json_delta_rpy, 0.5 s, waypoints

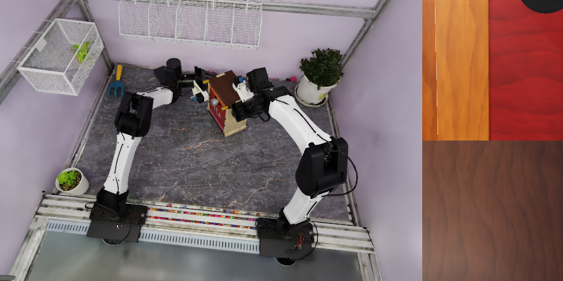R 397 -113 177, 42 28 -86, 55 -84 0, 67. L 558 2 170, 19 -98 0, 0 0 -100, 13. Camera -160 -30 888, 50 3 -87, 10 -100 2

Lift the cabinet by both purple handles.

{"right": {"position": {"x": 0.1, "y": 0.0, "z": -3.9}, "rotation": {"roll": -0.3, "pitch": 0.5, "yaw": 0.1}, "grip": 0.63}, "left": {"position": {"x": -0.2, "y": -0.1, "z": -0.2}, "grip": 0.00}}
